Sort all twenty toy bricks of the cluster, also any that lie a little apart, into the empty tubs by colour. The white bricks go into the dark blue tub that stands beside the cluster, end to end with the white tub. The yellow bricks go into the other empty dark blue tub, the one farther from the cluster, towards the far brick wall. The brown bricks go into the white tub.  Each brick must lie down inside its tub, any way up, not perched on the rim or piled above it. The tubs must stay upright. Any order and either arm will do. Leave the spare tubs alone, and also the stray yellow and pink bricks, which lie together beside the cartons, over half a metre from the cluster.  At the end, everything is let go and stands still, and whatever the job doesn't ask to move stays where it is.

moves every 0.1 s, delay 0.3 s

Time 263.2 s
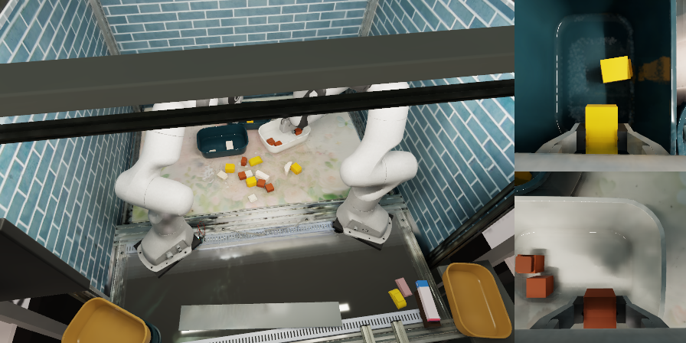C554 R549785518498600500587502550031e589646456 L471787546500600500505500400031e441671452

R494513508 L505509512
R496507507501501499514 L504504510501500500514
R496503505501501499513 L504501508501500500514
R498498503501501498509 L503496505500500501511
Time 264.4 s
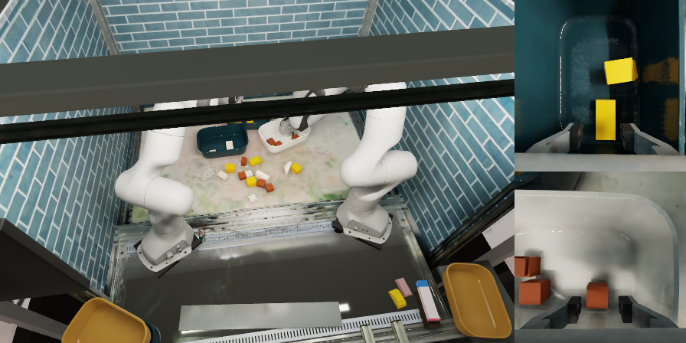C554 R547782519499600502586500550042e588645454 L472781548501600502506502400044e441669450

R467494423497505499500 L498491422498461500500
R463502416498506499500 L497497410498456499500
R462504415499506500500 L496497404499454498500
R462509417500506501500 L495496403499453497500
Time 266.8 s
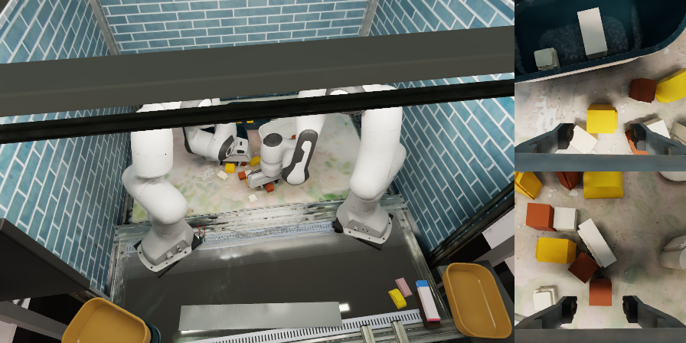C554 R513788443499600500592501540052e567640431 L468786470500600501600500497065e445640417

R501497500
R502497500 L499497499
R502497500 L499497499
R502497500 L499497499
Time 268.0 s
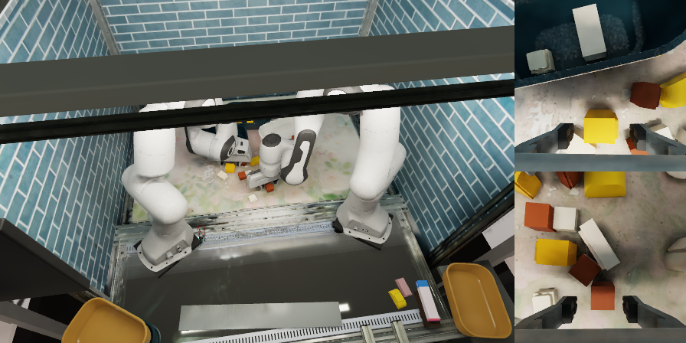C554 R513788443499600500592501540052e566641432 L468788471499600500600501496065e446641418

L499499498
L499500498
L498500498
L498500498
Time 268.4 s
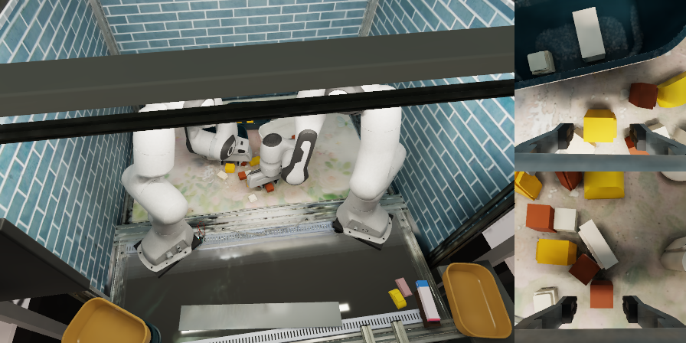C554 R513788443499600500592501540052e567640431 L469787471500600500600500496065e445641418

R499505501 L499505499
R498510501 L499509500
R498515501 L500513500
R498520501 L500518501
R497524499 L500521501
R497525498 L500523502
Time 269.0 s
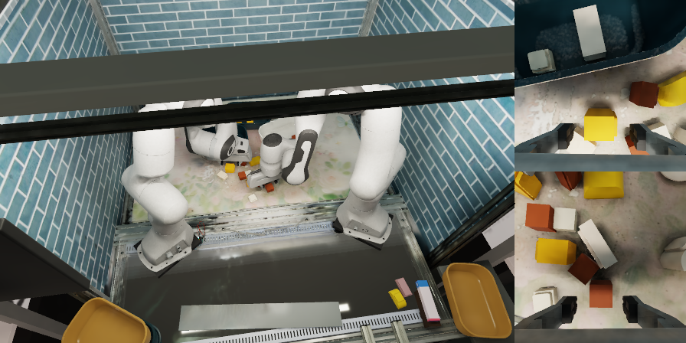C554 R514788443499600501591501540052e566640431 L468787471500600500600500496065e445641418

R496523499 L500522503
R494520500 L501519503
R493516502 L502516504
R492513502 L503513505
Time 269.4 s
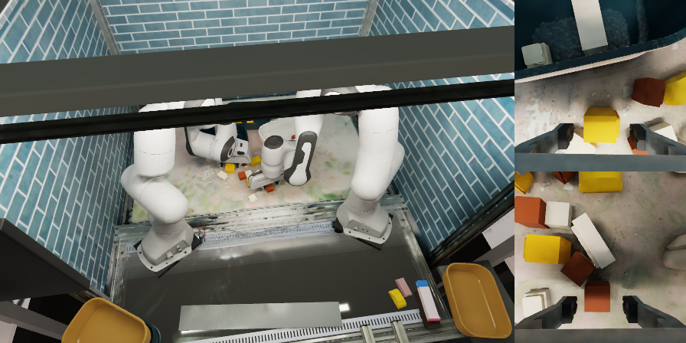C554 R515791443499600500592501540052e564642432 L468790470500600499600500496065e446642420

R492512503500500500495 L503511506501501500495
R493511502500500500495 L503510506501501500495
R494511502500500500491 L503510507501501500491
R496509501500500499492 L503509506501500500491
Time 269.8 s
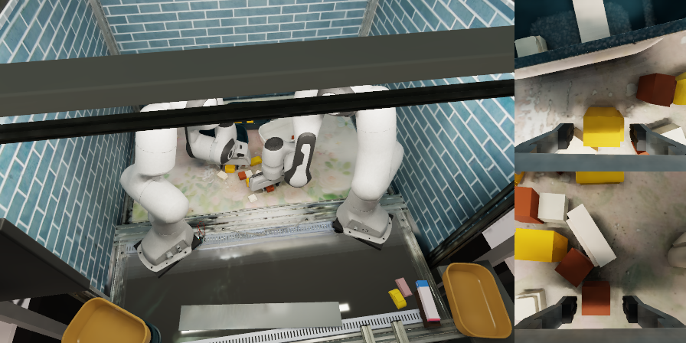C554 R515793443499600500592501540049e562643433 L468792469500600499600500496060e447644422

R497506500500500499495 L503508505501500501492
R499502500 L502506504501500501505
L502503502
R501496501
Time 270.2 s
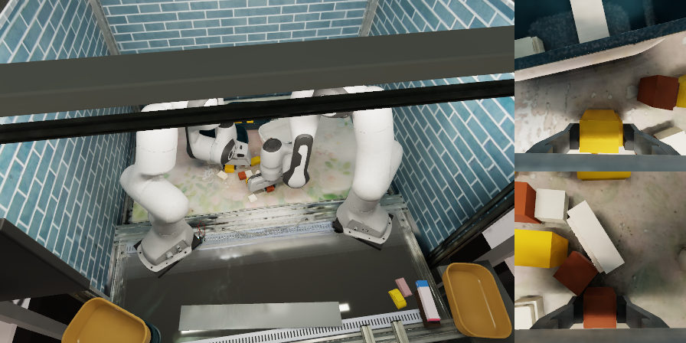C554 R513796443499600500592500540037e559645433 L468794470500600500600500496045e447645423

R502496501 L501497499
R501496500 L501496498
R502495500500500500495 L500495498500500500495
R503494500500500500495 L499495497500500500495
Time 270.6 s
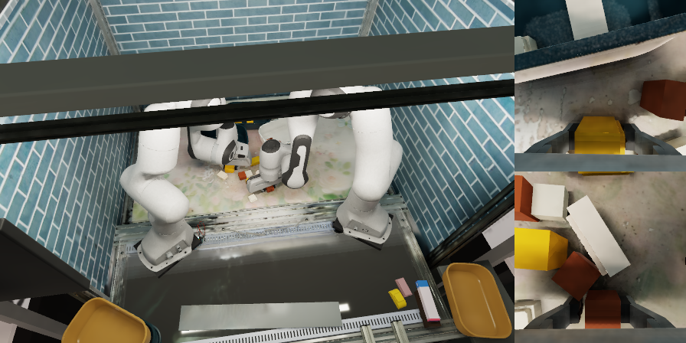C554 R513796443500600500592500540038e558646434 L468795471499600500600501495045e449646424

R505489499500500500491 L497490496500499500495
R507484498500500500491 L496485494500499500491
R510475497500500500495 L495475492500499500495
R512467496500500500491 L495466489499499499495
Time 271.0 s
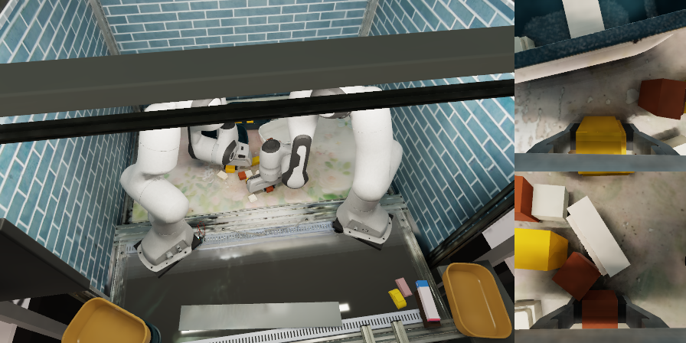C554 R513796443499600500592501540031e559646433 L469795471499600500600501495043e449646424

R514454500500500499495 L495452489499499499495
R514444503500500499495 L495441491498499499506
R514444521500499498495 L497440509
R516448537501498498506 L499444526499498500500
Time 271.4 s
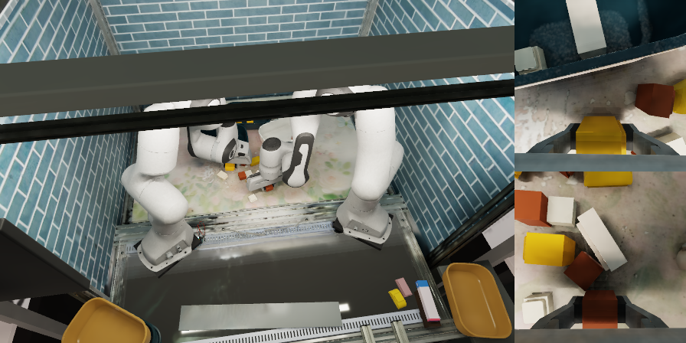C554 R512790442498600500592502540030e565642431 L468790472499600501600501495042e447643419

R517465558501497498500 L501461550499497500500
R515481570500497498500 L503479571499497501500
R513494575499497499500 L504494583499497502500
R511502577497497499500 L504505590498498503500
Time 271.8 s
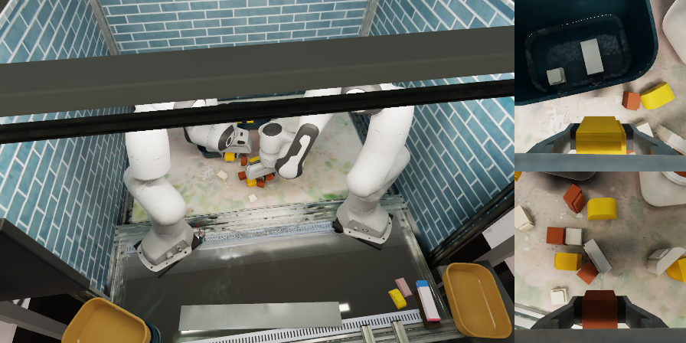C554 R513775451498600501591501540031e577635427 L469774479501600501600499496042e440637413

R509507578496496499500 L503513592497498503500
R507510578496495498500 L504516593497498502500
R505513578496495499500 L506515592497498502500
R505514578496495499500 L507513592497498501500
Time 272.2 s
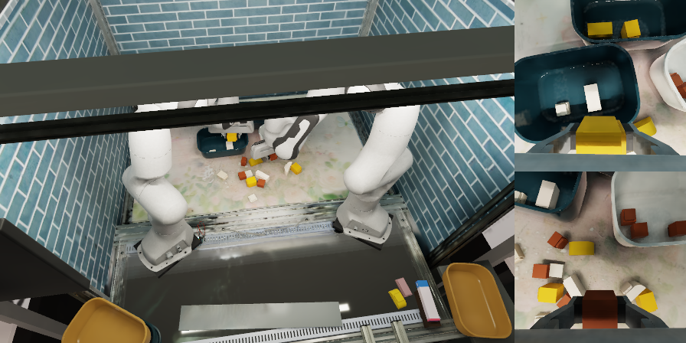C554 R518771475498600504591500542031e581634430 L471768503501600503600499500042e442641419

R505516578496495499500 L508513592497498500500
R505516579496495499500 L507513594497498499500
R503516575497495499500 L506515591497498499500
R501515570497495499500 L506516589497498499500
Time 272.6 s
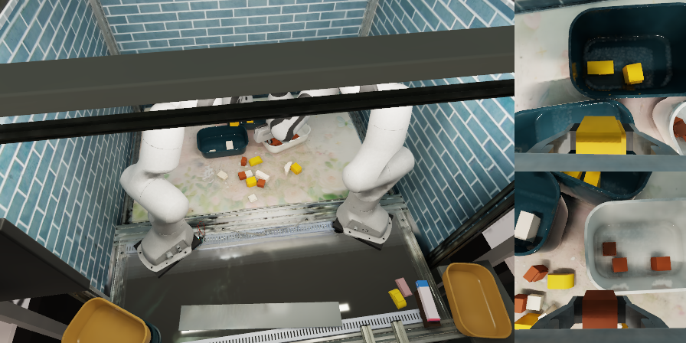C554 R520771498498600503590500544031e580639441 L473770528498600503600502503042e448653433

R499514552497496499500 L505515571497499499500
R497512535497496500500 L504513555498499498500
R496509517497497500500 L501510534
R497506507497497500500 L498505520498499498500
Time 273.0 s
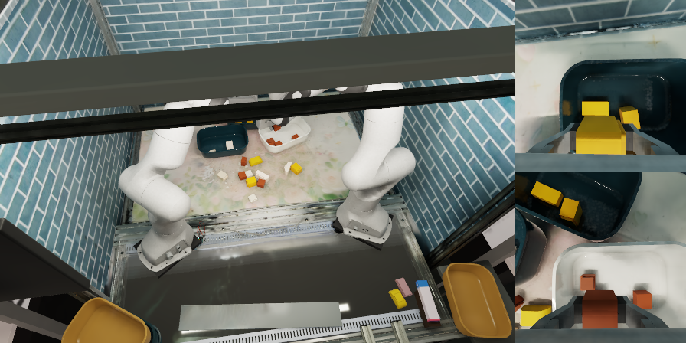C554 R522774520499600503589500546031e580645451 L475773552498600502600502504042e451668445

R498504501497497499500 L496501510497499498500
R499503500497497499500 L494498506497499498500
R499503500497497500500 L493497505498498498500
R499503499497497500500 L492498504498498498500
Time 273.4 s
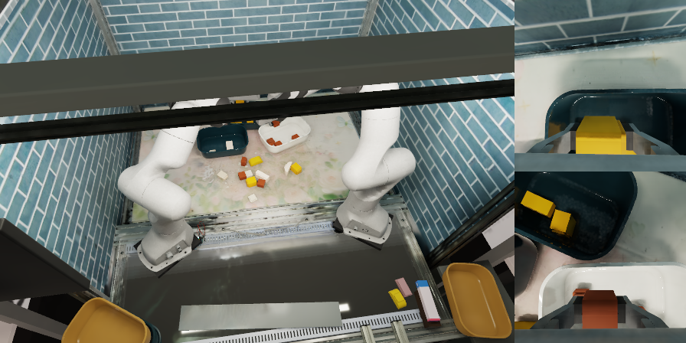C554 R522775524499600502589500546031e579648456 L477776559498600502600502504042e451678451

R498503500498498500500 L492499504
R498503500 L494501502
R499502500 L498501501
L502502500
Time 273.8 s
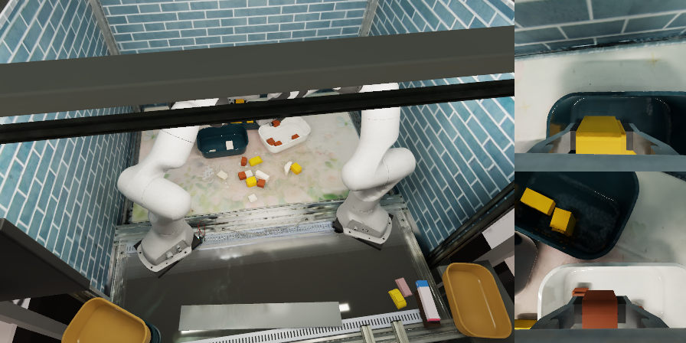C554 R522775524500600501588500548031e579648456 L476775560499600500600501505042e450679452

L503501499
L503501499
hold
hold
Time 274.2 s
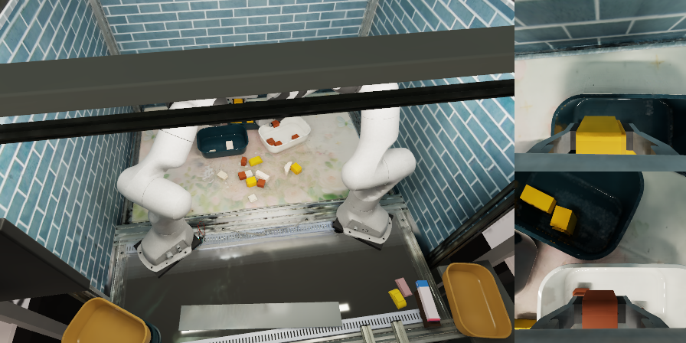C554 R521776524500600500587500549031e579649457 L475775561500600500600500506042e449680453

hold
R497510503 L500510504
R495520507 L501521507
R495531507 L501532507
R496539506 L501540507
R497540505 L500540506
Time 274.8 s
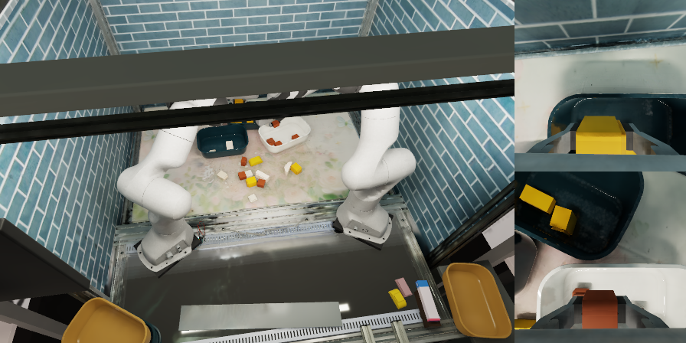C554 R521777524499600500587501549031e579650458 L476777561500600500600500505042e449682453

R498538504 L499536506
R498529504503499500500 L499526506
R498520503503499499500 L498517506
R497511504504500499500 L499507506
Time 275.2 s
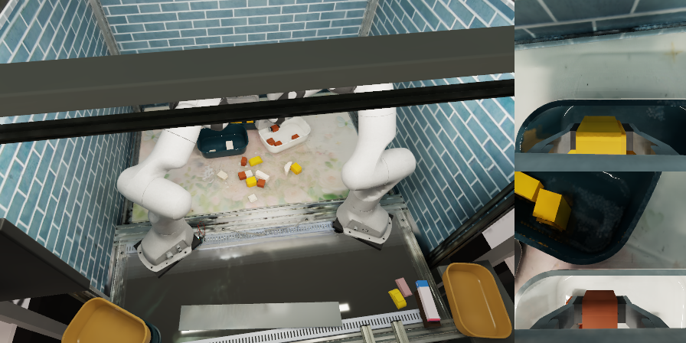C554 R521787524499600497588503548031e577655463 L476788561498600498600502505042e450688455

R498504504504500499500 L499502505
R498499503504500499514 L499500502501499499514
R500496501504500499513 L498498500501499499514
R501490499504500499509 L498492498501499499511
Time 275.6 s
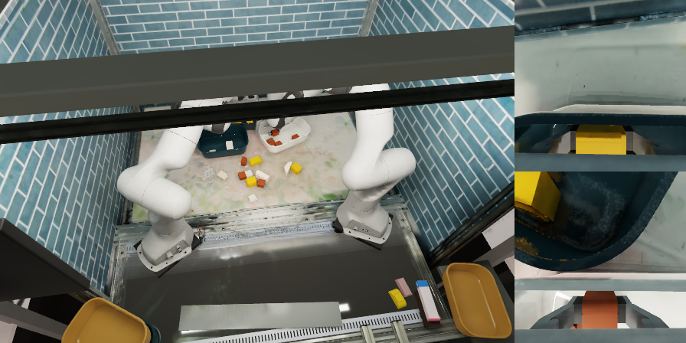C554 R521792524499600496587503548031e576659465 L476792561498600499600502505042e451691456

R503485496504500499500 L497486496
R503475496504500499500 L497476496
R504466495504500499500 L497467496
R505452491503500499500 L498453493500501499500
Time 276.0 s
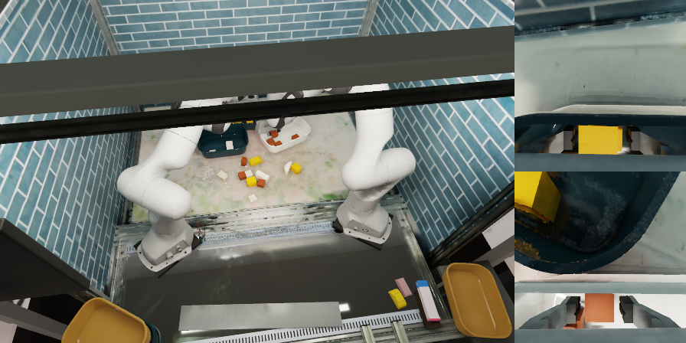C554 R521792525499600497587503548042e576658465 L476792561498600499600502505055e451691456

R506441487 L498443489
R513447471501498499500 L500450468499507500500
R521459455501496499500 L502461449499511501500
R531475436500494499500 L505478423499516502500
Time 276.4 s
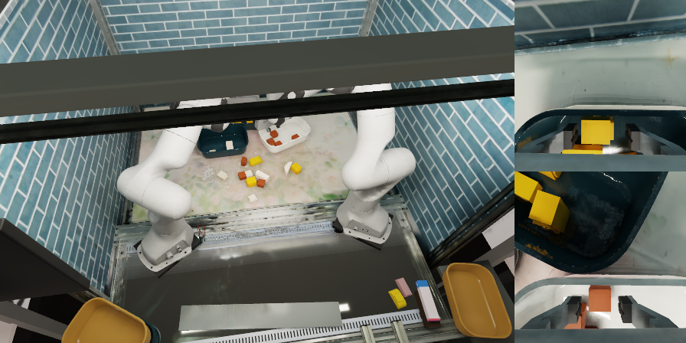C554 R520782526499600499587501549042e578653461 L477782563500600501600500504055e450686454

R538486423500494500500 L506489407500519502500
R541492418501494501500 L505495395500521503500
R543493417502493501500 L503496390500522502500
R544496419503493501500 L501494389500522502500
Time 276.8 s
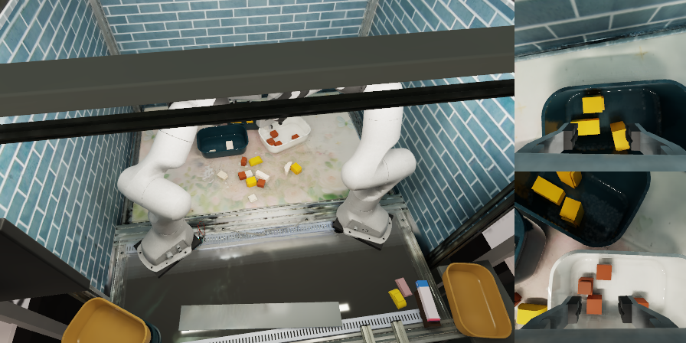C554 R524773513500600498584501554042e581644450 L481773552501600500600499492055e451672447

R543498421503493501500 L500492390501522502500
R541509426504494501500 L499491392502522502500
R539519430504495501500 L500491394502523501500
R533529445504496501500 L500492395502523501500
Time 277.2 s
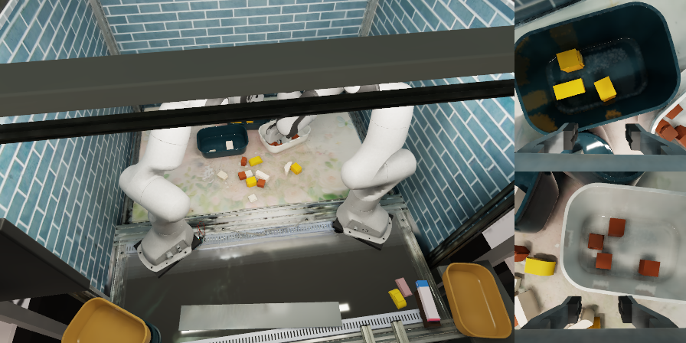C554 R533774491500600496579502561042e585637439 L486774525501600498596499472055e451657435

R526534458503497501500 L500492396502523501500
R517529473 L500493397502523501500
R509524482 L501493398502523500500
R502515489 L502495399503523500500
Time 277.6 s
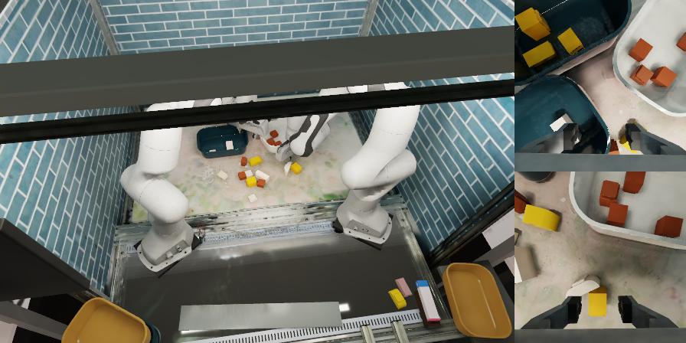C554 R543781474501600499575500566042e585635435 L489774498500600498588499452055e448646423

R499508493 L502496401503524500500
R498503495 L502503402503524500500
R498501497 L502509403502523499500
R498501497 L500517406502522499500
